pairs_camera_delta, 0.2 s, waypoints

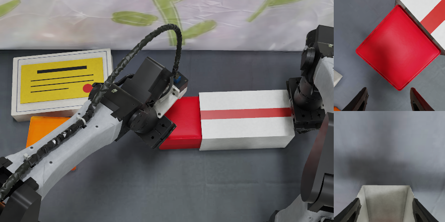R 298 8 951, 8 39 92, 4 92 -40, 74. L -23 29 908, 25 16 95, 72 63 -29, 61. Camera 954, 0 -39 -92

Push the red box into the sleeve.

R: position x=+0 y=+0 z=+0 rotation rx=+0.0 ry=+0.1 rz=+0.0 grip=+1 | L: position x=+2 y=-4 z=-5 rotation rx=+2.1 ry=+11.0 rz=+13.9 grip=-1
